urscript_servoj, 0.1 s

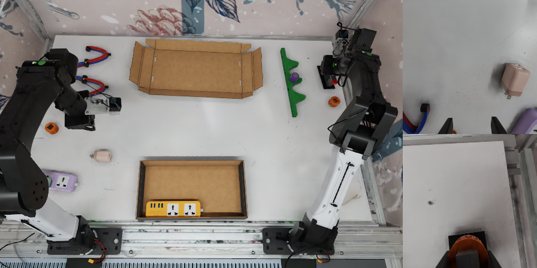R joints -18 148 130 -37 -9 -13, 597 -483 37, 57 -4 -82, -6 -100 0, 34. L joints 3 101 84 -71 5 82, 325 300 118, 1 -8 -100, -99 -17 0, 37. Camera -12 -4 847, 38 -2 -92, 0 -100 2
servoj([-0.3196, 2.5832, 2.2687, -0.6386, -0.1545, -0.2312]) # right
rq_move(162) # right
servoj([0.0457, 1.7660, 1.4581, -1.2379, 0.0824, 1.4389]) # left
rq_move(153) # left

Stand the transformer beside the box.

servoj([-0.3116, 2.3542, 2.0464, -0.5908, -0.2247, -0.3183]) # right
rq_move(255) # right
rq_move(154) # left
